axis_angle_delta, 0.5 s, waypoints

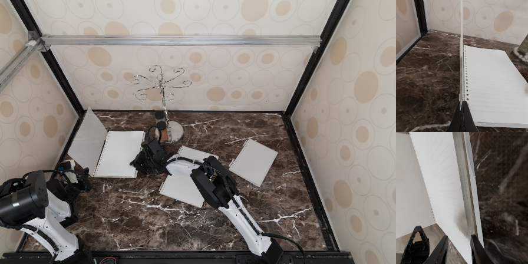R 391 207 28, 23 76 -60, -19 -57 -80, 31. L 346 397 61, 96 -8 -27, -3 -98 18, 2. Camera -124 -57 886, 64 -2 -77, -1 -100 1

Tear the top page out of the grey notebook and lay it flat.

right position: 0.3 1.1 0.6; rotation: 0.97 -0.23 0.04 7.0; gripper: 3.8
left position: 0.0 0.0 0.0; rotation: 0.36 -0.01 0.93 0.1; gripper: 0.0
